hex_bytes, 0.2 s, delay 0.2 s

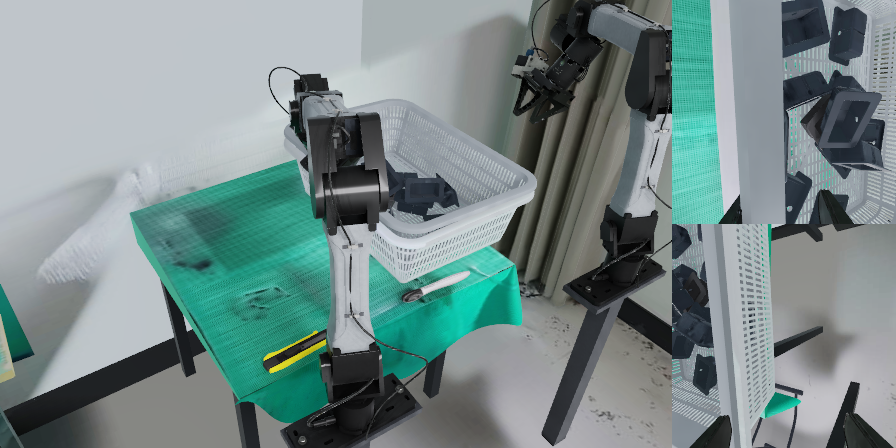R 421 572 1151, -53 84 -4, 75 49 45, 67. L 14 615 976, 28 81 52, 72 -53 44, 40. Camera 781, 0 60 80, 100 0 0

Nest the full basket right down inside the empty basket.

80080080080080080044579D7BB5FC80B8177EC2E1
